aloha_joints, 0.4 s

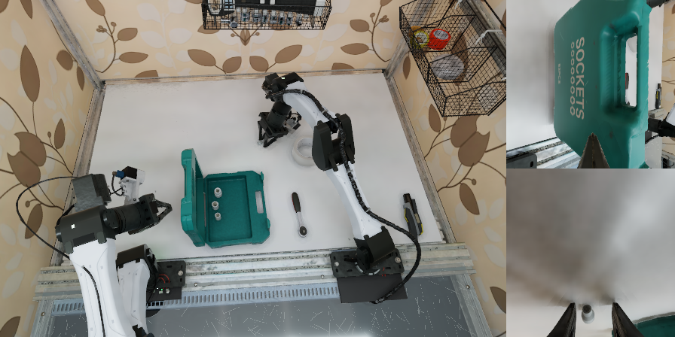R joints 23 156 145 -82 -24 90, 434 -48 15, -21 36 -91, -92 -39 6, 31. L joints 16 33 46 -82 43 -4, 123 223 200, 45 -58 -68, 3 -75 66, 0. Camera -175 31 917, 49 -3 -87, -6 -100 0
[0.283, 0.579, 0.802, -1.425, 0.753, -0.076, 0.00, 0.396, 2.730, 2.533, -1.438, -0.425, 1.567, 0.33]

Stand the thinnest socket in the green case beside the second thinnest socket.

[0.283, 0.579, 0.802, -1.425, 0.753, -0.076, 0.00, 0.400, 2.704, 2.483, -1.378, -0.426, 1.553, 0.32]
